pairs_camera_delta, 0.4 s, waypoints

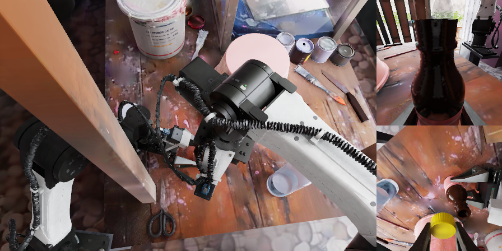R 66 51 551, -1 37 93, -92 -36 13, 30. L 34 77 682, 96 27 -3, -26 89 -38, 49. Camera 718, 0 -39 -92

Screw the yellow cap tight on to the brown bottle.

R: position x=-10 y=-10 z=+5 rotation rx=+0.6 ry=-1.1 rz=-0.8 grip=-30 | L: position x=-1 y=+12 z=+11 rotation rx=+1.1 ry=+0.9 rz=+0.3 grip=-43
